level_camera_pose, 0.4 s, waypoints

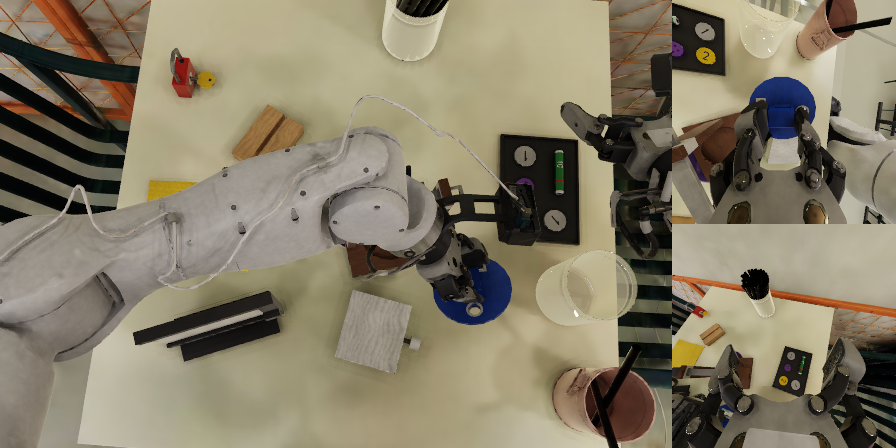R 311 610 292, -24 44 87, 97 9 23, 120. L 172 753 102, 58 76 -29, -1 -35 -94, 34. Camera 915, 0 97 23, 100 0 0
R578653323476544587597509523120 L543688275558576471499465406034

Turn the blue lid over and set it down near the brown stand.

R578653323476544587597508523120 L553707276549586487475500403000
